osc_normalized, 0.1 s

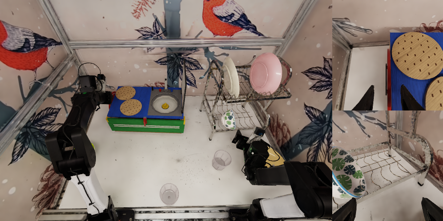R 350 -365 111, 91 -33 -24, -36 -93 -7, 90. L 548 387 211, 74 -3 -67, -5 -100 -2, 37. Camera -48 61 797, 64 0 -77, -1 -100 -1

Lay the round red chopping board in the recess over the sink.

[0.000, 0.000, 0.000, 0.000, 0.000, 0.000, -1.00, -0.003, 0.000, 0.004, 0.000, 0.000, 0.000, 0.17]
